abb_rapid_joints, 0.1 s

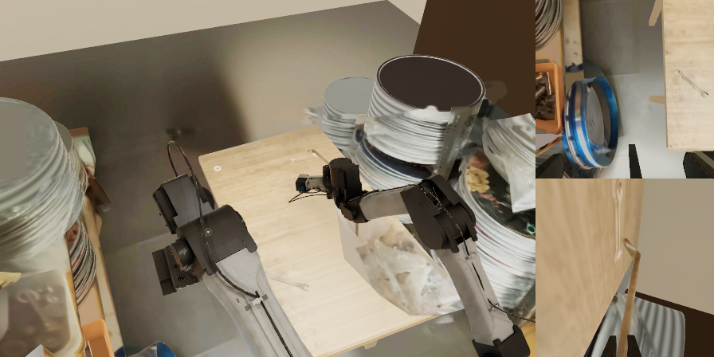R joints 11 141 91 30 26 -88, 643 -177 55, 91 -26 -31, 33 3 94, 10. L joints 14 77 98 -83 6 11, 279 278 302, 48 0 -88, 1 -100 0, 92. Camera -154 320 933, 66 -25 -71, -35 -94 1
T_ROB_R: MoveAbsJ [11.2,141.4,91.5,29.9,25.9,-87.9], vmax, fine, tool0;
T_ROB_R: g_MoveTo 9.9;
T_ROB_L: MoveAbsJ [13.6,77.4,98.0,-82.9,6.2,11.1], vmax, fine, tool0;
T_ROB_L: g_MoveTo 92.2;

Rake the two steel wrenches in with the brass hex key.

T_ROB_R: MoveAbsJ [13.9,135.4,80.1,32.5,26.9,-86.8], vmax, fine, tool0;
T_ROB_R: g_MoveTo 0.0;
